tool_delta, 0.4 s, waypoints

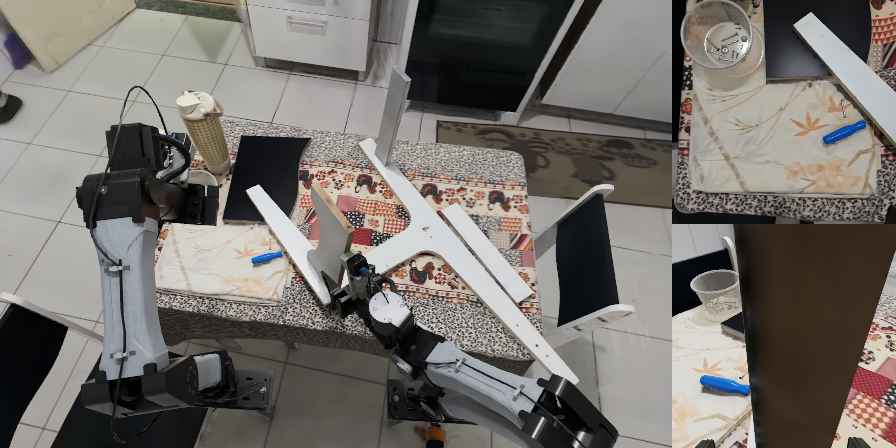R 8 774 329, -56 19 80, 82 6 56, 60. L -263 627 393, 2 87 49, 100 2 -8, 92. Camera 925, 1 87 49, 100 -1 0

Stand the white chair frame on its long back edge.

R517497502501503501500
